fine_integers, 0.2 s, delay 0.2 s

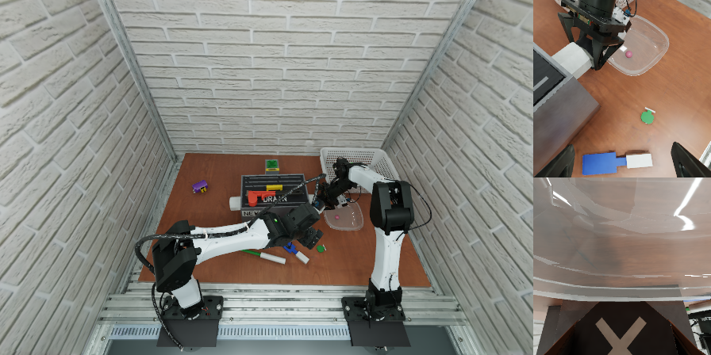R 403 -167 63, -6 58 -82, -100 -4 5, 69. L 224 -87 177, 48 -52 -71, -73 -68 1, 84. Camera -140 71 865, 65 -1 -76, 0 -100 2
40282,-16735,6343,-19082,18703,6569,6879,22413,-8730,17709,24301,-10555,9989,8435

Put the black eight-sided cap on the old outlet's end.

40223,-14829,6609,-18863,18895,6309,6336,22418,-8738,17724,24297,-10553,9994,8500
